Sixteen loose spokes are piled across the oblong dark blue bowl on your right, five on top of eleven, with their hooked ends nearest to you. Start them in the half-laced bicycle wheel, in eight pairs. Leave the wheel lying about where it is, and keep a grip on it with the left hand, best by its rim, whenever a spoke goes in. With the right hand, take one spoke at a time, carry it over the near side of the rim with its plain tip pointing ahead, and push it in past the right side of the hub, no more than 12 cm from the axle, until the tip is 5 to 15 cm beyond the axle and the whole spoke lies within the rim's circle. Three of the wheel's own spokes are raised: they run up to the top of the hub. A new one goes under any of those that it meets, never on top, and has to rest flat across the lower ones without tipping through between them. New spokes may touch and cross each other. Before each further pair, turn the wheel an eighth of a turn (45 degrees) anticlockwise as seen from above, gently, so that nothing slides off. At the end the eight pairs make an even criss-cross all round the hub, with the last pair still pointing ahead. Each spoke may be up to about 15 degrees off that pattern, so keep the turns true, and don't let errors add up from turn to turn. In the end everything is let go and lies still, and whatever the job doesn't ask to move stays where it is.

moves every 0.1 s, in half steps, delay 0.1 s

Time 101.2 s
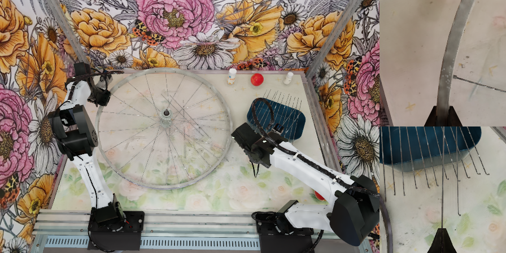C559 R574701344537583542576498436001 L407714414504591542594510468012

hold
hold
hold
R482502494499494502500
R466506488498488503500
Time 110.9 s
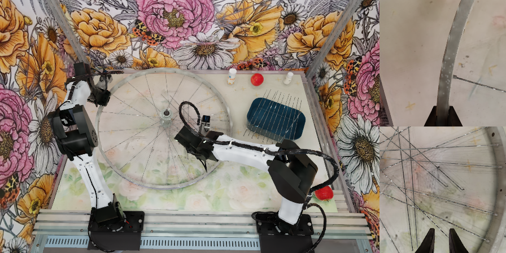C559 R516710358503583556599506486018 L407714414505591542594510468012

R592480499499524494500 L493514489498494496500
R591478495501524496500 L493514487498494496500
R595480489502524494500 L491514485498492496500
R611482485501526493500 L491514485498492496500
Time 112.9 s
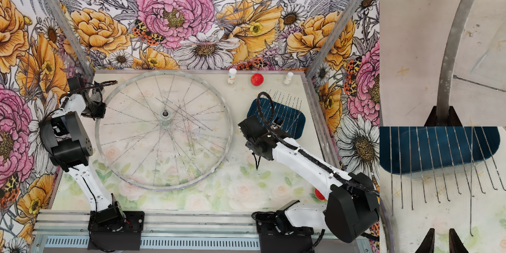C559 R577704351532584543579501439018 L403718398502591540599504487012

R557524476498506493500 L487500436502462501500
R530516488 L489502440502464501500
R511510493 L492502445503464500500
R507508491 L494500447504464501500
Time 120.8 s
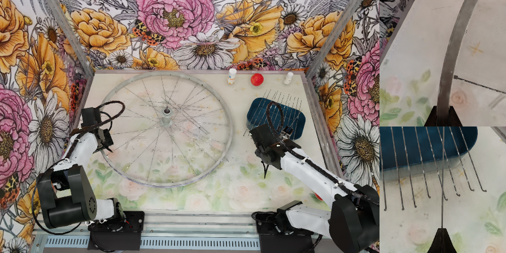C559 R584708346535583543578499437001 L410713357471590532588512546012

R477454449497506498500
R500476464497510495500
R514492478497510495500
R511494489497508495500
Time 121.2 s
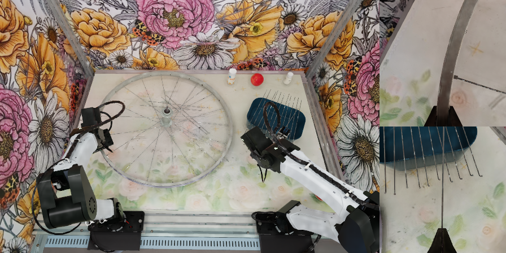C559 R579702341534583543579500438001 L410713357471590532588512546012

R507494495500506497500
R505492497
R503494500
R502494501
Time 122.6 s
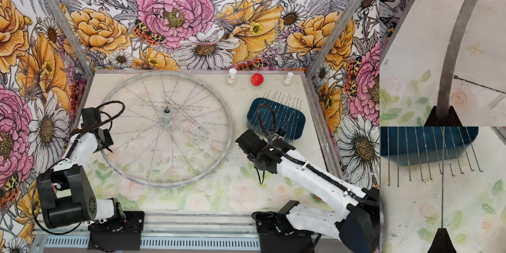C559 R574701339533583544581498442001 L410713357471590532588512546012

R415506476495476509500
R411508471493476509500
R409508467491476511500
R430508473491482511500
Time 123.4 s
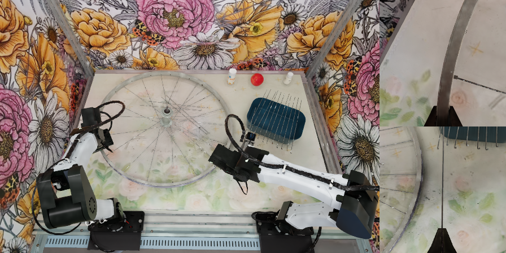C559 R548700333517585549594501466001 L410713357471590532588512546012

R432510467490482510500
R426508465491482511500
R411506458491476511500
R426506465491482511500
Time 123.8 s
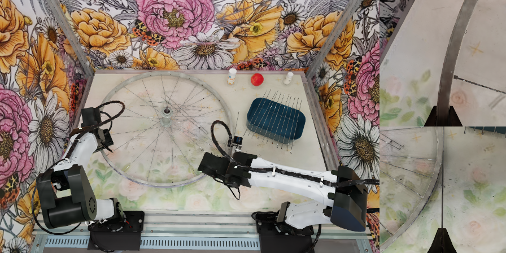C559 R538701328510587549597502476001 L410713357471590532588512546012

R429504464490484510500
R426500462491484508500
R413496455491480508500
R434500461489486507500
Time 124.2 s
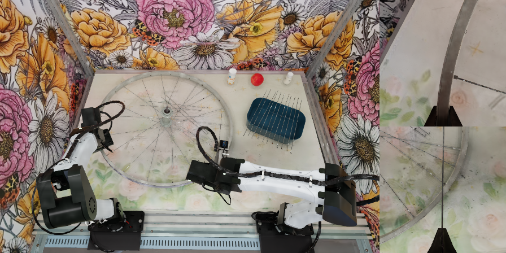C559 R526700324502587549599506486001 L410713357471590532588512546012

R440500460491490505500
R438498456490492503500
R424496448490490503500
R448500459492494501500
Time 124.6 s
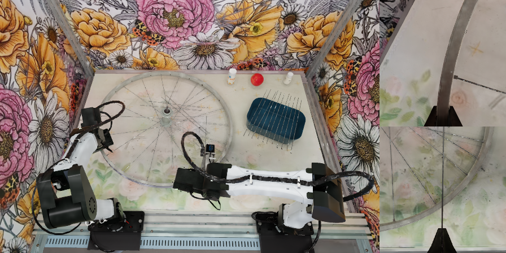C559 R514698319496588548599508493001 L410713357471590532588512546012

R454506459493498499500
R453510456492502497500
R446510452492500497500
R441522451494500498500
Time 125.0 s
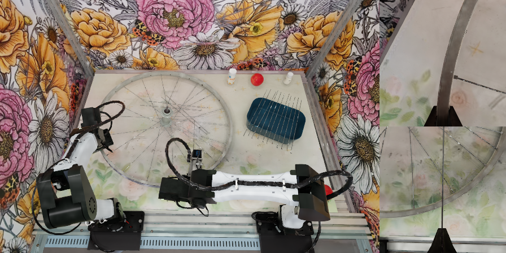C559 R504697313494588547599510495001 L410713357471590532588512546012

R447532454494502495500
R443540450494502495500
R461534462495502496500
R471538472
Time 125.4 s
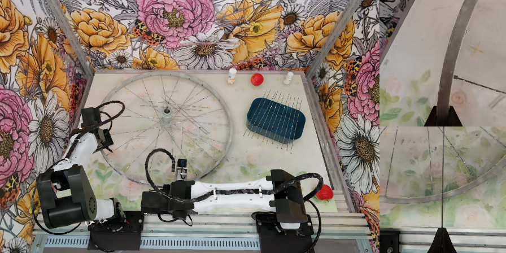C559 R493701307493588546599510496001 L410713357471590532588512546012

R475540480
R475538503
R483536522
R493520551
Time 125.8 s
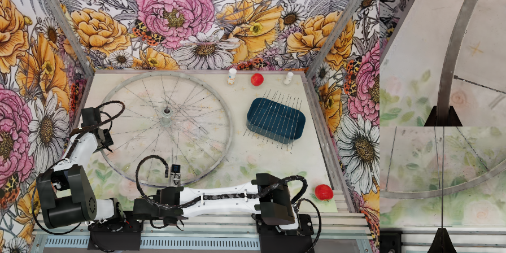C559 R489705305495589546599509494001 L410713357471590532588512546012

R499510576498500499500
R505514591
R505518591500496497500
R502522585500492497500
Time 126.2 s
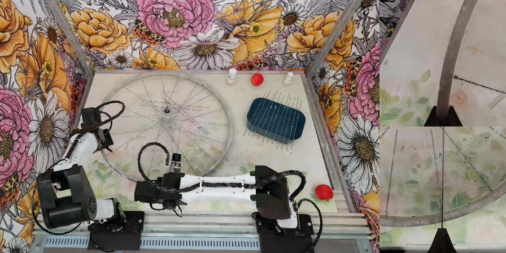C559 R488706317496588547599510491001 L410713357471590532588512546012

R503522561501490496500
R503530564502492494500
R504536569502492494500
R506544583503494492500
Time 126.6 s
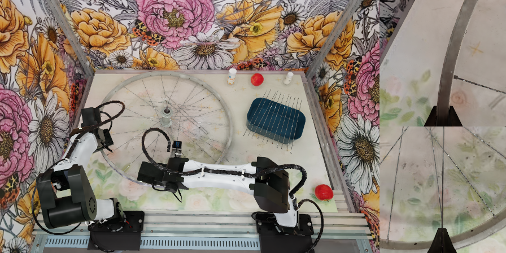C559 R488706328494588548599511492001 L410713357471590532588512546012

R506540563501494493500
R505540555501494493500
R500536546501492496500
R499534547501492496500
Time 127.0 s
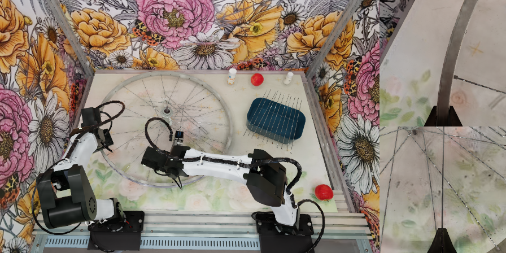C559 R490710339497587549599509491001 L410713357471590532588512546012

R500532546500494497500
R500528533500494497500
R496526525498494499500
R494526518498494499500
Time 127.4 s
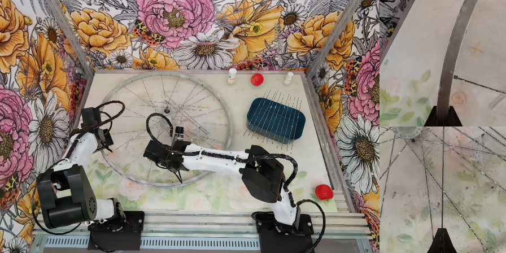C559 R490712345497587550599508492001 L410713357471590532588512546012

R495528519
R497528520
R497524520
R495522519
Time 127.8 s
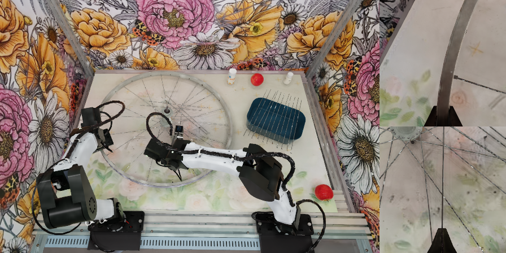C559 R490714348498586550599507492001 L410713357471590532588512546012

R495522516
R492520514
R493518509
R493516505
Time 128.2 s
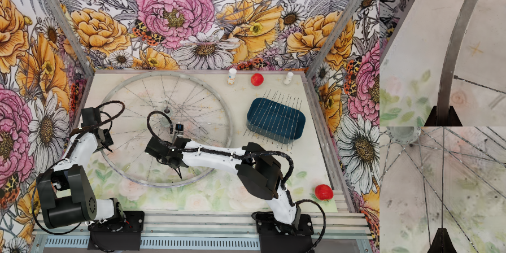C559 R491716350498586550599507492001 L410713357471590532588512546012

R492514504
R492512504
R493514502
R493512502
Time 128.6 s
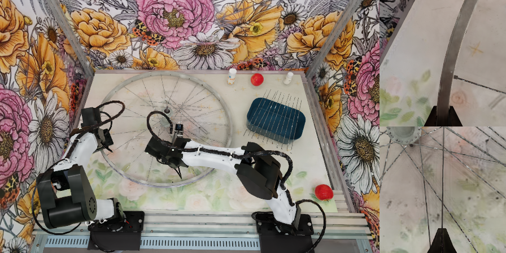C559 R490716350498586551600507493001 L410713357471590532588512546012

R496510499
R497506498
hold
hold
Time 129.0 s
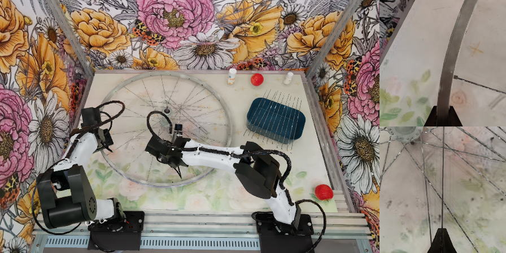C559 R490717350496587549600508494001 L410713357471590532588512546012

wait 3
R501504498
R500508500503500500500
R498512499
R498518499
R501518498502500497508
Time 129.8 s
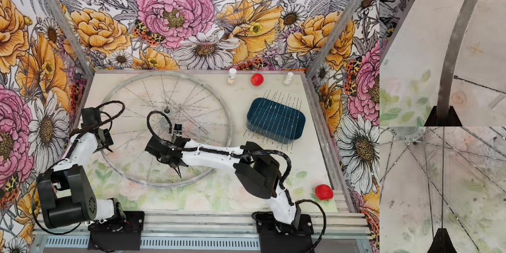C559 R489717351495587550599509494001 L410713357471590532588512546012

R502516497502500497508
R504512495502500497510
R505508497502500497506
R507502498 L500502500500500500514
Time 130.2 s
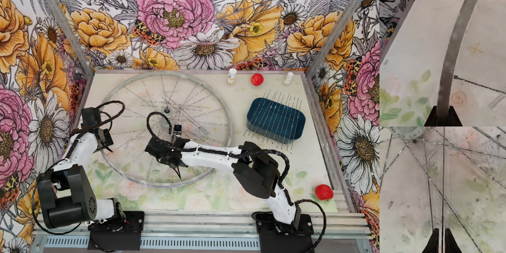C559 R488719351495587550599509494010 L410713357471590532588512546012

R507498498 L500502500500500500508
R508482499 L503506492496504499520
R510464500 L510540462475508496514
R519440505502502497500 L514548447467508494510
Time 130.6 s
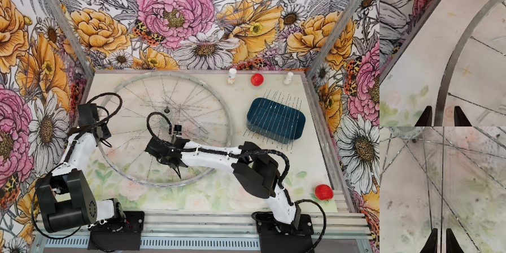C559 R489719351495587549599509494011 L409706364468584544586506551031

R524414514504504498500 L514536447467508494500
R544412532506508499500 L513514454471508495500
R563414549504514501500 L512492466475508496500
R569424552507514501500 L509480476481508495500
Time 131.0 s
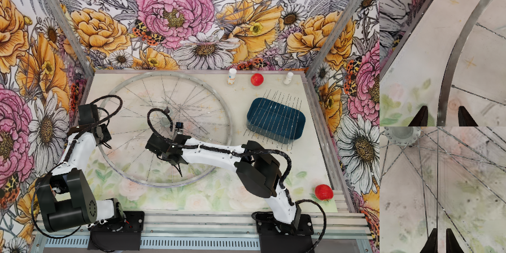C559 R492715353499587549600506492011 L409707361469587538586509550036

R577442551506514499505 L507484485482512496500
R577454545505514497505 L506496487481516495500
R585464544504514495500 L506502492481520495500
R567466535505512497500 L509510492481518495500
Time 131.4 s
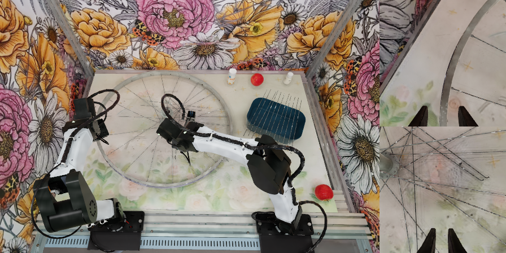C559 R503710361504587549598505483016 L408701363469586539587509548036

R571466530505512497500 L508518499479522494500
R573462530507512498500 L508522503479524494500
R586460532508514496500 L504520514479528494500
R571460530510512497500 L509518507482524494500
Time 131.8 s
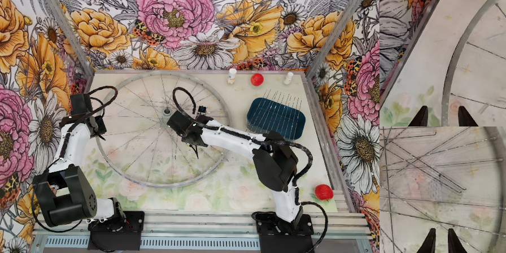C559 R514710366510588547597502477016 L407699367471587540590511542036

R570460527510512497500 L510518510482526494500
R572462521510512497500 L509520515482528494500
R587464522510514497500 L506522522482530494500
R572462521510512497500 L509524512482526494500
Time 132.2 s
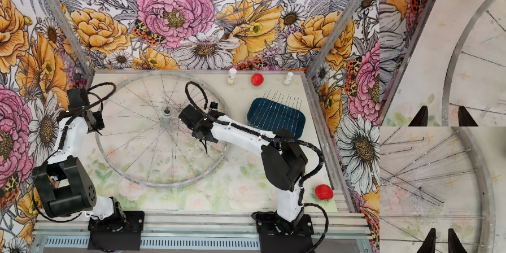C559 R525709370515587546595499470016 L405698372474587541593512534036

R574462520511512499500 L512524514482526494500
R574464512511512499500 L511524521482528494500
R589468509510514497500 L509524530483530492500
R570466512510512497500 L509526515483524492500
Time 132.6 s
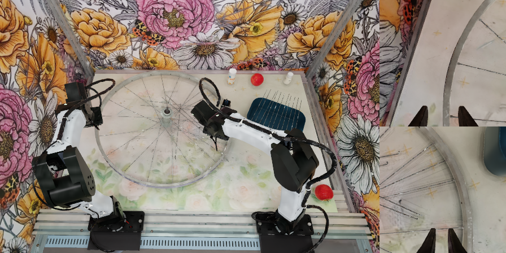C559 R537708372520587546593498463016 L404698378477588542596513525036

R568468510511510499500 L513528513483526492500
R572474506510510497500 L515528517482526494500
R588478501510512497500 L513526528482530494500
R578474505510512497500 L515528520483526492500
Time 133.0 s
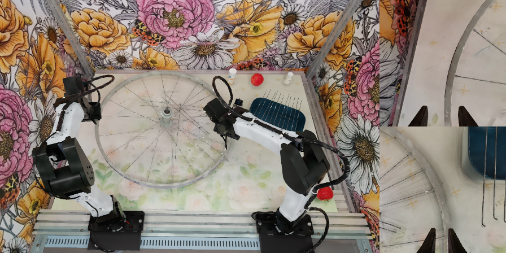C559 R548708373524586545590497457016 L403698385481588543598513517036

R570486504512508497500 L518530529481532492500
R568500505512506497500 L519532543479538491500
R553500504510504497500 L518532535481534492500
R534492509510504500500 L524536531480534490500
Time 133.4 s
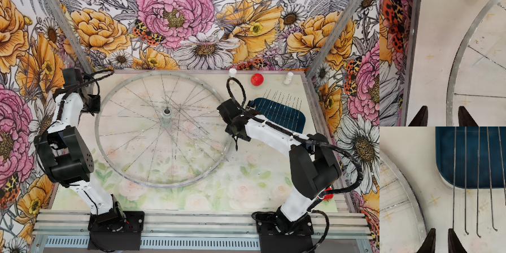C559 R560711372529586543588495452016 L402697395485588544599514505036

R510482513513500503500 L531538522477534490500
R505482509512498501500 L530534526480532490500
R506482505510500500500 L532536520482530491500
R506478505509500502500 L537540508479528491500
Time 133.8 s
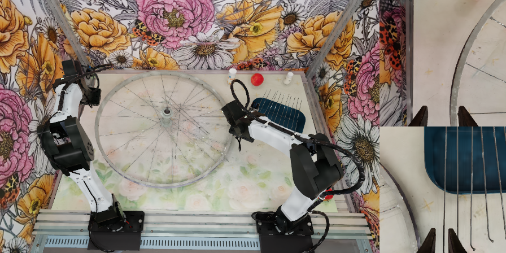C559 R563713373529585544588495452016 L401698403489589545599515494036

R505476504509502502500 L536538506479526491500
R506476502507502501500 L535538504480524490500
R506476502507502501500 L537538498480522490500
R507480501507502501500 L535538492480520490500
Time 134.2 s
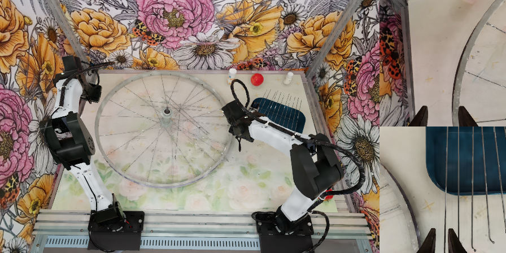C559 R562712373528585545588496452016 L401698408492589544598515488036

R507486501 L535538492480520490500
R506496499 L536538493482520491500
L537540496483520489500
L535540492483516489500
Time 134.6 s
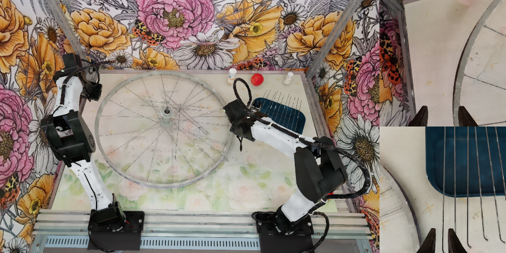C559 R563709373528583547587498451016 L402698410493590543597515483036

L534540489483514489500
L532538485483512489500
L532536482483512489500
L532536482483512489500
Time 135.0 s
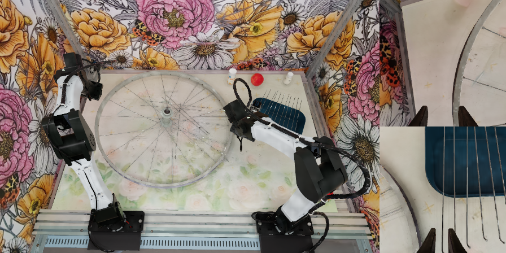C559 R563709373529583547587498451016 L402698411494590543597515482036

L532536482483512489500
L528534484485510490500
L518522486489508494500
L509508492495504496500
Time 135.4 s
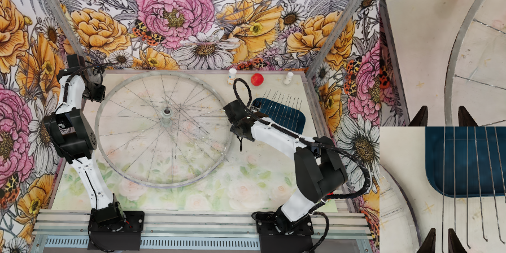C559 R563709373528583548587498451016 L405702409500593538597510477036

hold
L497496500
L497496500
L496496502
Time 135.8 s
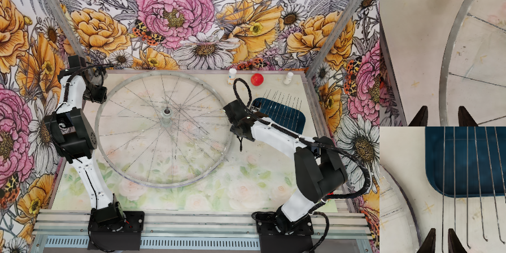C559 R563709373528583548587498451016 L407703409502593536596508475036

L496496502
L496496502
L499496502
L499496502
L499496502
L499496502
L499496502
L499496502
L499496502
L499496502
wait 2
R500506500 L497506500
R498512499 L497514500498500503500
R498516499 L498526499
R500518500 L497538495
R499516502 L495548493
R498514503 L495554491
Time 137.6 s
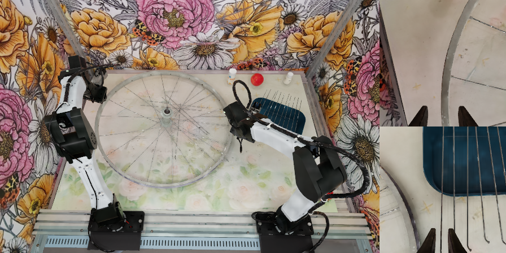C559 R564712373529583547587497451016 L406704409501593538596509475036

R498514503 L495550493
R499514502 L494550495
R499514502 L494546495496500502495
R499512502 L497544495496500502495
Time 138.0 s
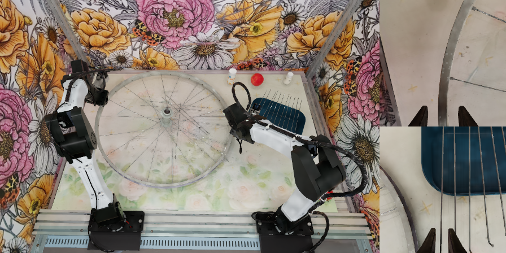C559 R564714373529583547587497451016 L406709409501593537596509475035

R498508503 L496540492494500501492
R500506503 L496536492494500501492
R499504502 L496532492494500501492
L497532490494500501492
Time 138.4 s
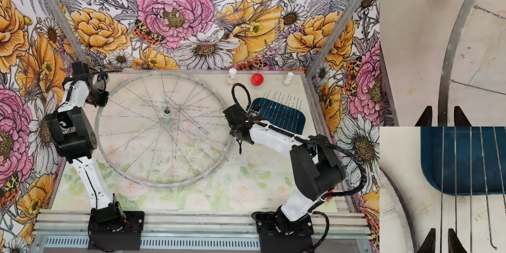C559 R564715373529583547587498451016 L406711410501592539596510475025

L497532488493500499492
L497528488493500499493
L496526489493500499500
L497524490493500499500
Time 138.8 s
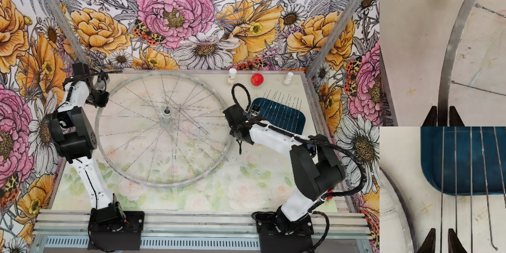C559 R564715373529583548587498451016 L406712410501592539596510475015

L496522492494500501500
L496518492
L497514495
R500500500498500499495 L500506497497500500495
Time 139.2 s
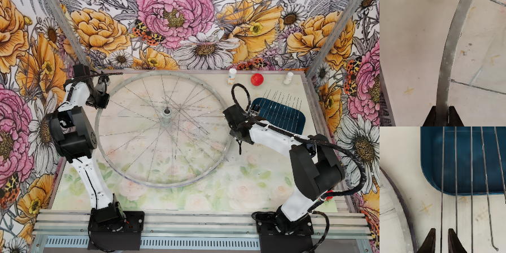C559 R564715373529583547587498451016 L406714409501593537596509475015

R500500500498502499495 L500502500498500499495
R500500500500502500494 L501498498498500499495
R499496502500500500495 L503498500498500499495
R499494502500500500495 L501498498498500499495
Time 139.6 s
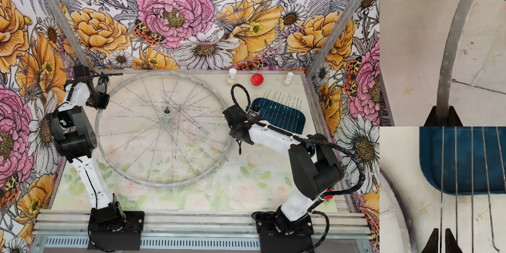C559 R564716373529584547587497451007 L406715408500593536596509475013

R499494502500500500495 L501498498498500499506
R499494502 L503496500
R499494502 L503496500
R498494503 L501496498
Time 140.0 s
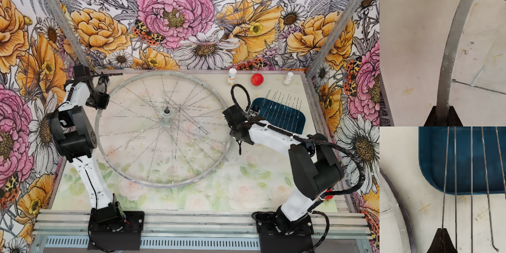C559 R564716373529584546587497451001 L406715408500593536596509475013

R498494503 L501496498
R498484503502500501506 L501496498
R498474503 L501496498
R491458488 L501496498
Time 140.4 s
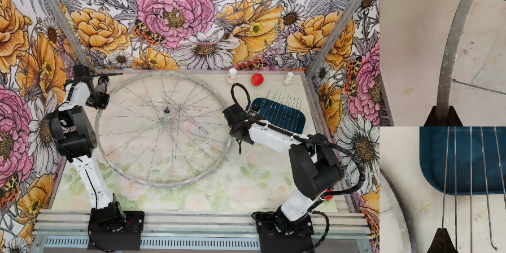C559 R564715373529584546587496451001 L406715408500594535596509475013

R486448479 L501496498
R488450473 L501496498
R485452470
R487460472
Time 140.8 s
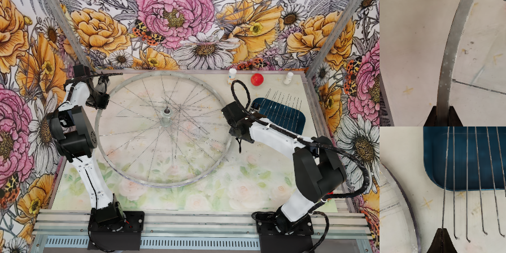C559 R562710371529584546587496451001 L406715408500594535596509475013

R489466471
R491468475
R495470481 L502496501
R494470485506502502500
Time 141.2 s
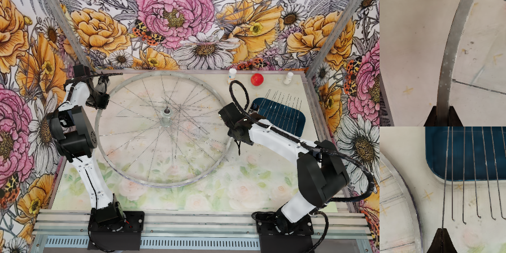C559 R560707367529584545587495451002 L406715408500594535596509475013

R493472487506502502500 L502496501
R493470487506502502500 L502496501
R494472488506500502500
R496476492 L502496501
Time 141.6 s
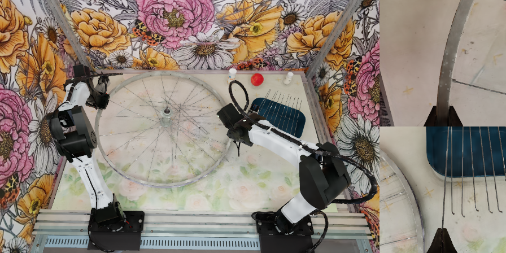C559 R559705365529584545587496451002 L406715408500594535596509475013

R498480496
R498482496 L502496501
R498484499 L502496501
R498484499
